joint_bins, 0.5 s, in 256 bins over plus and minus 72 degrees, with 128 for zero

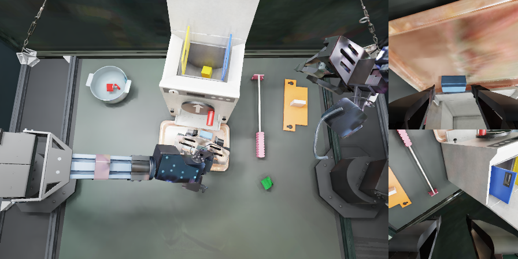R joints -33 -32 24 -11 63 -99, 212 -223 278, 37 41 -83, 26 81 52, 35. L joints 2 30 3 39 54 87, 124 -25 30, 49 -13 -86, 28 96 1, 54. Camera -5 0 703, 22 2 -98, 1 -100 -1

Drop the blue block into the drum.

128 128 128 128 128 128 168 129 130 127 128 127 128 54
